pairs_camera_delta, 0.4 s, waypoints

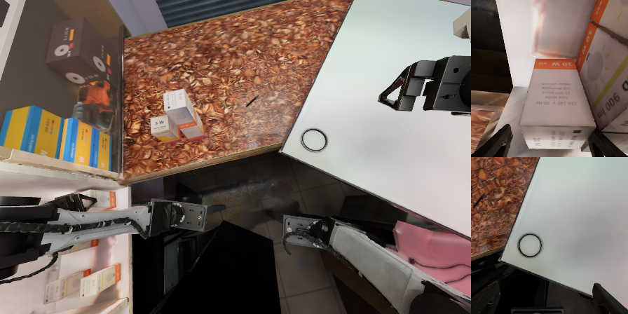R 319 -103 272, 13 -18 97, 99 11 -11, 93. L -522 163 519, 0 5 100, -94 34 -2, 77. Camera 567, -7 -29 -95

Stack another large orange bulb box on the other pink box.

R: position x=+0 y=+0 z=+0 | L: position x=+1 y=+6 z=+16 rotation rx=-0.1 ry=+0.0 rz=+0.3 grip=-1
